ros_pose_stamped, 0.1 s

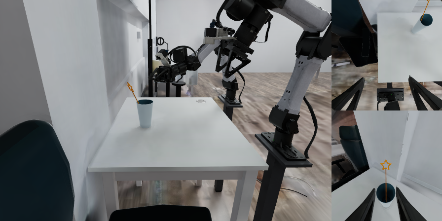R 502 54 227, 78 60 -18, 61 -79 -1, 41. L 272 338 310, 46 -3 -89, -2 -100 2, 92. Camera 469 958 408, -3 -94 -35, -100 2 1
right_pose: {position: {x: 0.5021, y: 0.0538, z: 0.2271}, orientation: {x: -0.729, y: -0.248, z: -0.603, w: 0.209}}
right_gripper: {position: 0.0408}
left_pose: {position: {x: 0.2715, y: 0.3377, z: 0.3102}, orientation: {x: 0.971, y: -0.006, z: 0.238, w: 0.012}}
left_gripper: {position: 0.0918}

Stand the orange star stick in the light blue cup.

right_pose: {position: {x: 0.4984, y: 0.0521, z: 0.2435}, orientation: {x: -0.720, y: -0.247, z: -0.613, w: 0.211}}
right_gripper: {position: 0.0417}
left_pose: {position: {x: 0.2716, y: 0.3377, z: 0.3104}, orientation: {x: 0.971, y: -0.006, z: 0.238, w: 0.012}}
